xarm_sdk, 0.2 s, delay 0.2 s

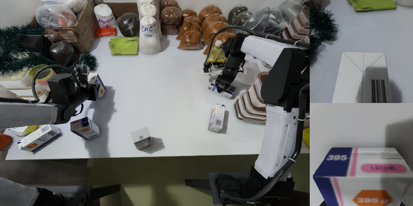R 443 -385 29, -9 -9 -99, 77 -64 -1, 60. L 456 252 74, 84 -16 -51, -19 -98 -1, 35. Camera 55 -7 563, 50 -4 -86, -7 -100 0
right.set_servo_cartesian([443.2, -384.8, 28.6, -179.7, 7.3, 50.0])
right.set_gripper_position(555)
left.set_servo_cartesian([456.1, 252.3, 74.2, -179.1, -59.3, -12.0])
left.set_gripper_position(325)

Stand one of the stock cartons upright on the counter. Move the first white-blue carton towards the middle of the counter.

right.set_servo_cartesian([460.5, -351.7, 59.1, -180.3, 6.0, 48.9])
right.set_gripper_position(462)
left.set_servo_cartesian([446.1, 243.4, 108.1, -182.6, -58.3, -8.9])
left.set_gripper_position(223)
